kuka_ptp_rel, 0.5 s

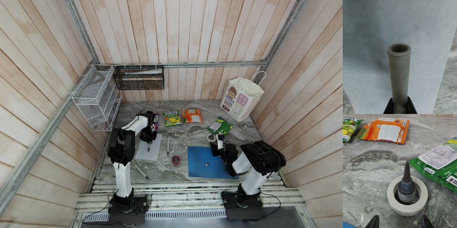R joints 12 101 9 69 -1 2, 336 -230 44, 89 21 -41, 21 -98 -4, 47. L joints -15 119 89 -64 3 -4, 360 206 47, -8 -2 -100, -18 -98 4, 13. Camera -117 61 905, 64 -1 -76, -3 -100 -2

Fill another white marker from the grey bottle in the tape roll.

R: PTP_REL {A1 -0.05, A2 3.96, A3 0.65, A4 3.57, A5 0.08, A6 -0.45}
R: GRIP(48.6)
L: PTP_REL {A1 -0.06, A2 0.91, A3 -0.08, A4 0.53, A5 -0.70, A6 -0.48}
L: GRIP(0.0)
